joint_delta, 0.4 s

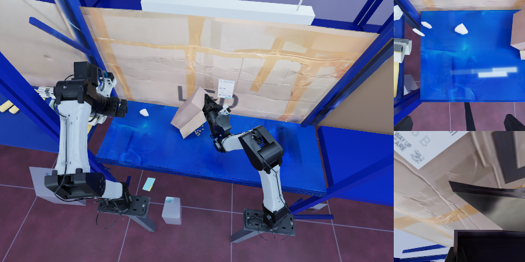R joints 38 125 64 75 16 114, 478 7 221, 90 36 23, 1 52 -86, 3. L joints 12 77 98 -84 6 12, 277 352 319, 46 0 -89, -3 -100 -1, 95. Camera -176 0 938, 54 4 -84, 11 -99 3

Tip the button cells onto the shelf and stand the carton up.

R500502506536473530497
